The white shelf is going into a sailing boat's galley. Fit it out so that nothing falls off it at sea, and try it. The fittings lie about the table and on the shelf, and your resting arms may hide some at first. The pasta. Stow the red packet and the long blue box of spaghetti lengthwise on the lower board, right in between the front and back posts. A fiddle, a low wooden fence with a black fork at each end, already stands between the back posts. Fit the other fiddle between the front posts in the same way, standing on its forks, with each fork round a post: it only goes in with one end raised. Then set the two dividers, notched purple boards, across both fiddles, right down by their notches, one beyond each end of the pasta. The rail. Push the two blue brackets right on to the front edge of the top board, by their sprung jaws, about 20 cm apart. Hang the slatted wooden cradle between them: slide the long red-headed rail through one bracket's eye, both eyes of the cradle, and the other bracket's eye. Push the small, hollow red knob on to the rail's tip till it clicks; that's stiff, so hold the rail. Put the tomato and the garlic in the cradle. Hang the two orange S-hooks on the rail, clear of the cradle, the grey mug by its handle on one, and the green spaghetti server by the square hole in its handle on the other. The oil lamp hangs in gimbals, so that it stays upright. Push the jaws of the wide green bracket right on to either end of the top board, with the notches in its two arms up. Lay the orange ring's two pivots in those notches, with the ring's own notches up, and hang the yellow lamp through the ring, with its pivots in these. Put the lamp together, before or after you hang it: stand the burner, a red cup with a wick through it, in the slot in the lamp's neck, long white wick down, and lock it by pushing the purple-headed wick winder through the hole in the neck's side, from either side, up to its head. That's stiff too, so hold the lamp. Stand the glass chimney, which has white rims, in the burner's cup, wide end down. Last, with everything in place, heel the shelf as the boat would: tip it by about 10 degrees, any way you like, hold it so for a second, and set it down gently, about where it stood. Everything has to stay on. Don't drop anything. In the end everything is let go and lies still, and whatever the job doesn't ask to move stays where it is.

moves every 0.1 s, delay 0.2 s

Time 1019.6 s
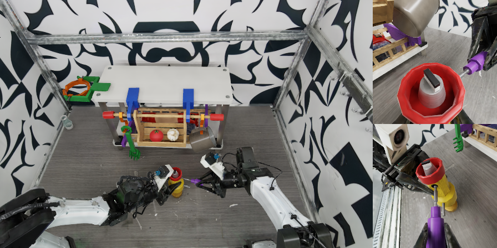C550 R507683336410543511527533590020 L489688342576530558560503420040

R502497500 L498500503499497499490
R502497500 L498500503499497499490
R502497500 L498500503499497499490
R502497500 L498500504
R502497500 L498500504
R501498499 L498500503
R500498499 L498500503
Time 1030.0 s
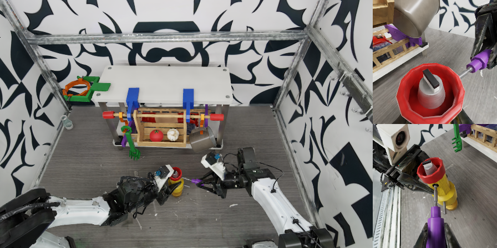C550 R508683335411544512528533590020 L489688343575530559560504420040

L499500502497498499490
R500502499501501502490 L498500502497498499490
R500504499502502503490 L498500502497498498490
R500504498502502503490 L499500502498499499490
R499503498501502503490 L499500502
L499500502
L499500502
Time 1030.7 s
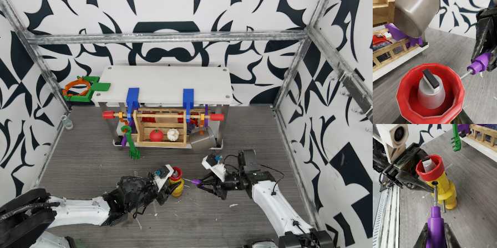C550 R508684335411543514530532590020 L489688343575530559561503420040

R499500498 L499500502
R499501497 L499500501
R499501497
R499500498
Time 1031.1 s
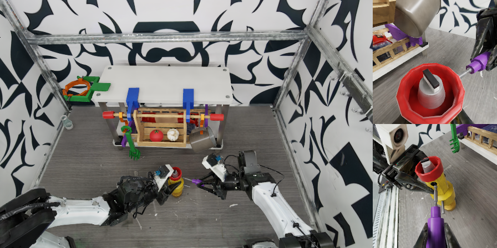C550 R508684335411543515531532590020 L489688343575530559561503421040

R499500498
R499500498
R499500498
R499500498
R499500498
hold
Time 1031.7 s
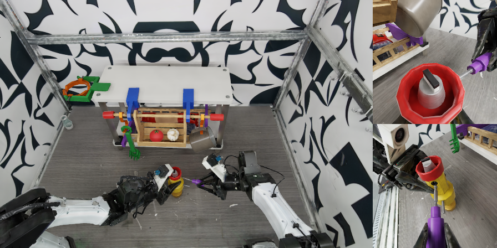C550 R508684335411542515530532590020 L489688343575530559561502421040

hold
hold
hold
hold
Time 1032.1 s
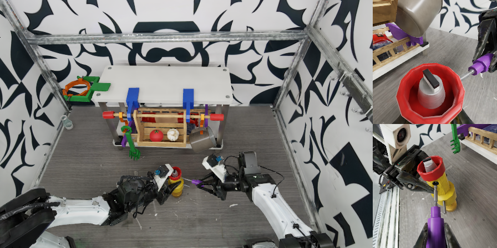C550 R508684335410541515530532590020 L489688343575530559561502421040

hold
R498500500
R496500501
R495500502499499499490
R494500503
R493500504
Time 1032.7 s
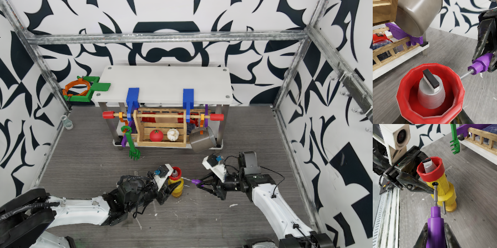C550 R507683335410541515530533590020 L489688343575530559561502421040

R493500506
R495499507
R496499506
R497499505
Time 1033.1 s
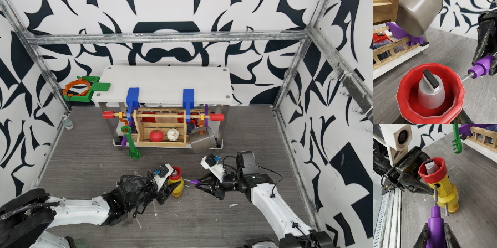C550 R506684335410541514529534589020 L489688343575530559561501421040

R497499505
R497499505
R497499505
R497499505
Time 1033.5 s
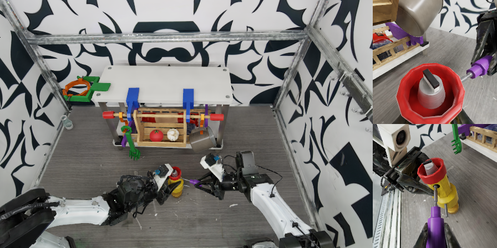C550 R506684335410541514530535589020 L489688343575530559561501421040

R497499505
R498499504
R499499503
R500499502
R500499502
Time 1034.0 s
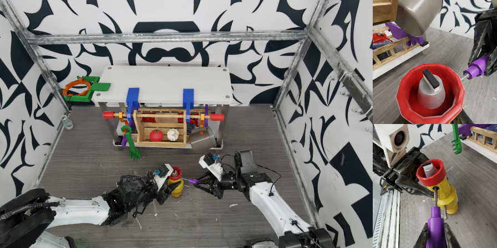C550 R505684336410542514529534590020 L489688343575530559561501421040

R501499502
R501499502
R500499502
R501499502
R501499502
R501499502
R501499502
R501499502
hold
R497499502 L502500500
R494500503 L504500499
R495500503 L504500499
R493500504 L504500499
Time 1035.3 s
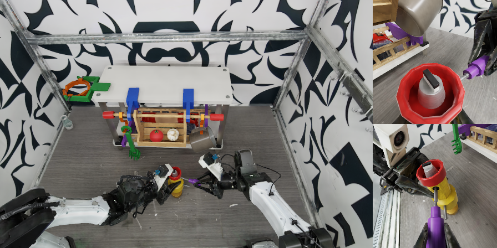C550 R505684336410542514530534589020 L489688343575530559562501421040

R492500504501500501490 L504500499
R493500503 L504500499
R493500503 L503500500
R492500504 L503500500
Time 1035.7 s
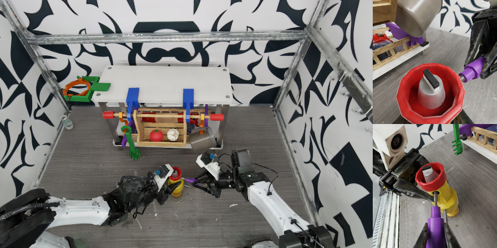C550 R503684336410542513529534589020 L489688343575530559562502421040

R492500503 L504500499
R494500503 L504500499
R497500501 L504500499
R498500501 L504500499
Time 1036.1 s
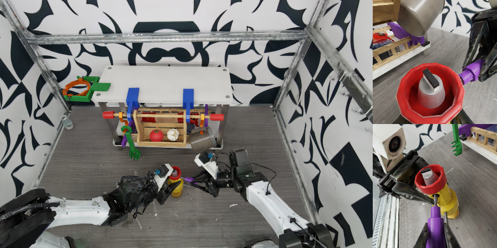C550 R501684337411542514530534589020 L489688343574530560563501422040

R498501501 L504500499
R498501501 L504500499
R498500501 L504500498
R498500500 L503500498
R498500500 L502500498
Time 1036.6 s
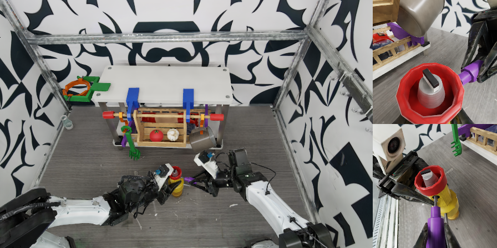C550 R501684337411542514530534589020 L489688343574530560562502422040

R498500500 L502500498
R498501500 L502500498
R498500500 L502500498
R498501499 L501500498
R498500499 L501500498
R498500500 L501500498
R498501499 L501500498
R498501499 L501500498
R498500500 L501500498
R498500500 L501500498
R498500500 L501500498
R498500500
R498501500
R496500501 L502500498
R494500502501498502490 L504500497
R492500503 L505500497
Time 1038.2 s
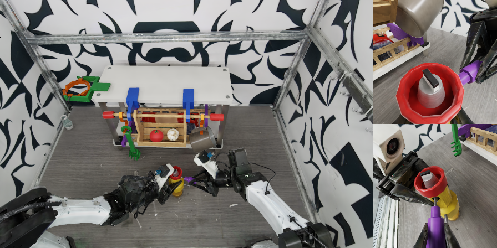C550 R501684338410542514530534589020 L490688343574530560562502422040

R491500504 L507500497
R491500504 L505500498
R490500504501499500490 L506500497
R491500504 L506500496
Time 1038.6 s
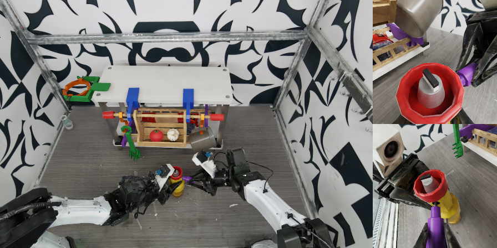C550 R500684338410541513528534590020 L490688343574530560563502422040

R491500504 L506500496
R492500503 L507500496
R492500502 L507500495
R492500502 L507500495
